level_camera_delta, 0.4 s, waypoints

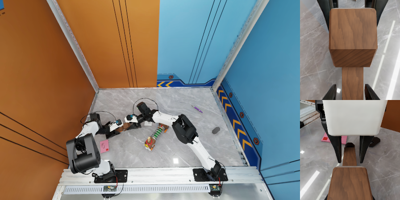R -177 821 414, -86 40 -32, -38 -8 92, 38. L -246 835 388, 55 78 30, 38 9 -92, 40. Camera 892, -1 78 63, 100 2 0

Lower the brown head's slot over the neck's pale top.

R500500500500500500462 L500504500499500500501
